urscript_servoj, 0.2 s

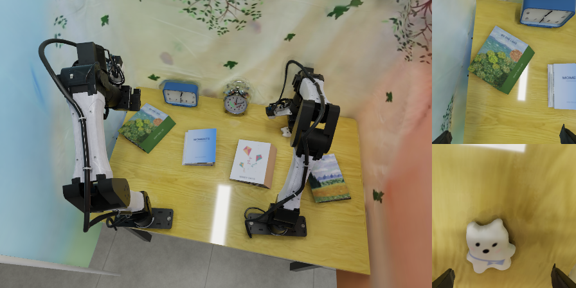R joints -10 121 95 -63 1 -102, 402 -305 56, 2 -1 -100, 100 3 2, 83. L joints 12 78 98 -85 6 11, 274 276 310, 45 1 -89, 1 -100 0, 92. Camera -199 -29 952, 48 2 -88, 5 -100 0
servoj([-0.1755, 2.1190, 1.6604, -1.0944, 0.0162, -1.7773]) # right
rq_move(24) # right
servoj([0.2176, 1.3598, 1.7168, -1.4822, 0.1004, 0.1945]) # left
rq_move(0) # left

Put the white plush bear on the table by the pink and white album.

servoj([-0.1725, 2.1441, 1.5531, -1.0111, 0.0133, -1.7744]) # right
rq_move(27) # right
